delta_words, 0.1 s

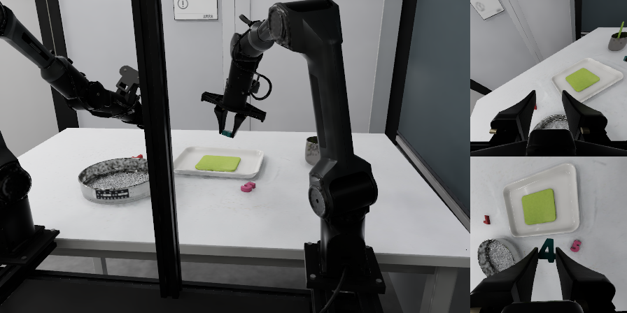R -20 296 946, -20 95 24, 92 26 -30, 27. L -231 266 991, 38 41 83, 79 32 -52, 49. Camera 442, 0 36 93, 100 1 0

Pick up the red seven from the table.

R right 2 down 15 away 30 tipaway 3 tipright 5 close 27 L left 16 down 24 away 24 tipnear 7 ccw 3 tipleft 4 close 3
